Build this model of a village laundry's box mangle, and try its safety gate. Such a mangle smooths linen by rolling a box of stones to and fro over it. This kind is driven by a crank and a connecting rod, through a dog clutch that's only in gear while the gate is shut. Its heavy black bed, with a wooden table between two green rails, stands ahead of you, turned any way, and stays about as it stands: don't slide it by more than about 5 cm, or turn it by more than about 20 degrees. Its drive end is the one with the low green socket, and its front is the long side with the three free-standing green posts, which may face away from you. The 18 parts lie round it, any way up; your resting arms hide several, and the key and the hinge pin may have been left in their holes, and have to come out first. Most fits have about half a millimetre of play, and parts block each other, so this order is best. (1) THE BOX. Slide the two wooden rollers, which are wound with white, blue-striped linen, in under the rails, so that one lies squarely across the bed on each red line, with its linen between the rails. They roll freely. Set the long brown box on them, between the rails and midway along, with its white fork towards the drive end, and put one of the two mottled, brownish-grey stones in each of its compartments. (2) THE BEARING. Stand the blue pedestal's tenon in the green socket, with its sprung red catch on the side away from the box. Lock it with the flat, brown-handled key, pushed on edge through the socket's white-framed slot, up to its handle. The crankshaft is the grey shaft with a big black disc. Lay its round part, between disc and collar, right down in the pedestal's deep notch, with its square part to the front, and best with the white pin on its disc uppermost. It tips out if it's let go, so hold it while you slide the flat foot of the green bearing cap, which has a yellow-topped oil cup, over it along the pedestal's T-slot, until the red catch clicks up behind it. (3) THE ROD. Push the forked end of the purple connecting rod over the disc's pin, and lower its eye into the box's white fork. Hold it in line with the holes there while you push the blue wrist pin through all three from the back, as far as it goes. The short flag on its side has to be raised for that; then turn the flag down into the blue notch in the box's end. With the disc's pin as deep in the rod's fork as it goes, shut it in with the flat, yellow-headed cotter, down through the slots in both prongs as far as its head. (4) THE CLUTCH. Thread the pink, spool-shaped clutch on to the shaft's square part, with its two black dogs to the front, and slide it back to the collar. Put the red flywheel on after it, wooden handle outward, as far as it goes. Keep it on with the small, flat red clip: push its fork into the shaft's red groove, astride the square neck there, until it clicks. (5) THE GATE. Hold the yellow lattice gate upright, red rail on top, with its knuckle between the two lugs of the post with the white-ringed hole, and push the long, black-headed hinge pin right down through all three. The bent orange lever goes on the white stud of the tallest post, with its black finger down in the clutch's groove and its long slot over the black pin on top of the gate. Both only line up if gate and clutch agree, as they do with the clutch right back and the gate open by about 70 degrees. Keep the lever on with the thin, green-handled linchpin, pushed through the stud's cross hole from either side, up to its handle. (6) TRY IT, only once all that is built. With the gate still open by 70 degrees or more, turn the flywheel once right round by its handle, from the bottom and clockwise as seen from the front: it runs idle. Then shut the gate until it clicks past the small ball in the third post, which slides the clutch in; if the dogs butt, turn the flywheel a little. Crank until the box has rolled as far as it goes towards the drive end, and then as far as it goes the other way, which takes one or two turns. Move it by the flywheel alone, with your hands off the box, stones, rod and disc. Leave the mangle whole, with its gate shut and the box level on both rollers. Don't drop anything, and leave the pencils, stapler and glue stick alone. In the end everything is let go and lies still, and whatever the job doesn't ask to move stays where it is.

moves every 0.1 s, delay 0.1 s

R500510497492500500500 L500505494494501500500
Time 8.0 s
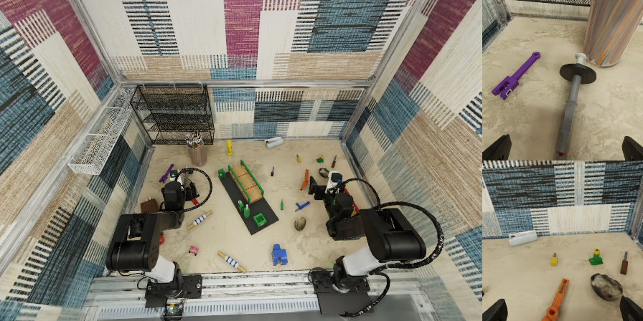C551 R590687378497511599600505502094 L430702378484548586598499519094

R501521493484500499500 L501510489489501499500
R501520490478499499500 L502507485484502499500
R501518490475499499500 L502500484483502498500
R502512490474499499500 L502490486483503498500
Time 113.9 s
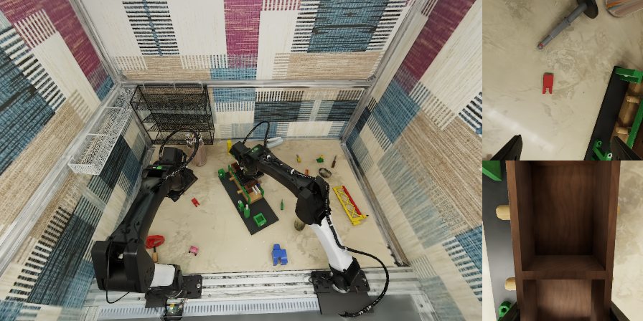C551 R509697382496597524587491548064 L445677360504592539566468568075

R502491503
R501494502
R501497501
hold
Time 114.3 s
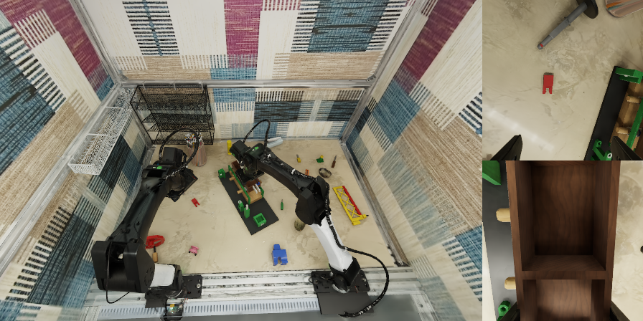C551 R509695383497596526587490548064 L445677360504592539566468568075

hold
R499498500
R499498500
R499498500
R500498501
hold
R498500499
R496501497
R496501498
R497501498
R497501498
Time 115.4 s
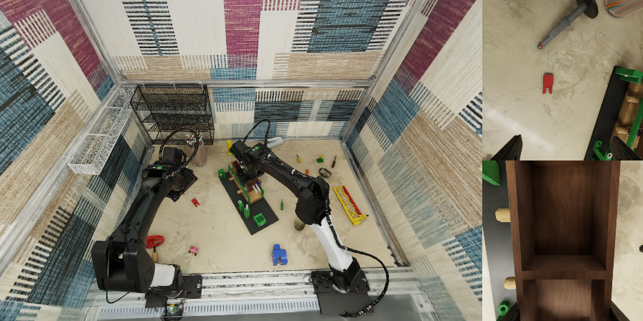C551 R509695383497596526588490547064 L445677360504592539566468568075

R497501498
R497501498
R497501498
R497501498
R498501499
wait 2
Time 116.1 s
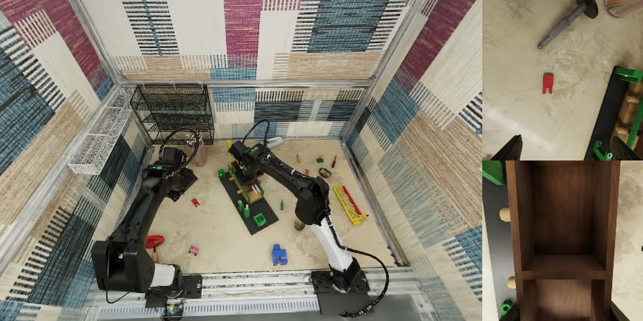C551 R509695382497596526588490547064 L445677360504592539566468568075

hold
R501503502
R502504504
R502505504
R503507503
R499507501
R496508499500499501490
R497508500499499503490
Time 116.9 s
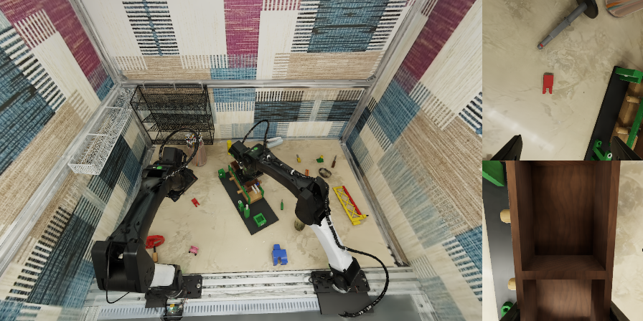C551 R508695383496596527588490547064 L445677360504592539566468568075

R497509501498499505490
R499508500497499507490
R499505501497499508490
R499502501497499509490
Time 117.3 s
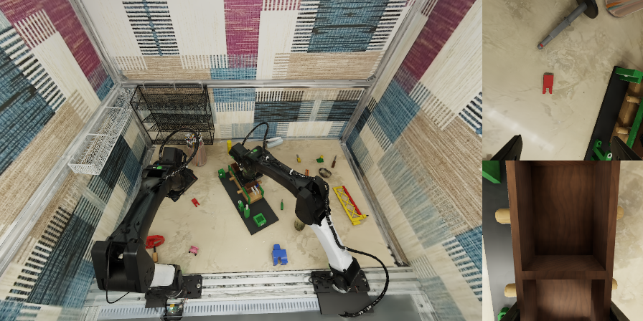C551 R508699383495597526588492548064 L445677360504592539566468568075

R500503501496499508490
R501504500497500507490
R503504498497500505490
R504503497497500504490
